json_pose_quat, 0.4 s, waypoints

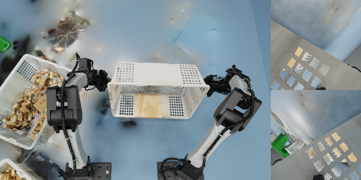R 431 -337 193, 34 71 -61, -69 -25 -68, 0. L 453 109 191, 21 -75 -63, 67 -35 65, 0. Camera 67 4 1059, 36 -1 -93, -1 -100 1
{"right": {"position": [0.431, -0.337, 0.193], "rotation": [0.441, -0.791, 0.424, 0.020], "gripper": 0.000}, "left": {"position": [0.453, 0.109, 0.191], "rotation": [0.426, 0.820, 0.377, -0.066], "gripper": 0.000}}

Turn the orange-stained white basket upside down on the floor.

{"right": {"position": [0.429, -0.322, 0.244], "rotation": [0.475, -0.775, 0.415, 0.035]}, "left": {"position": [0.451, 0.081, 0.237], "rotation": [0.465, 0.813, 0.338, -0.092]}}
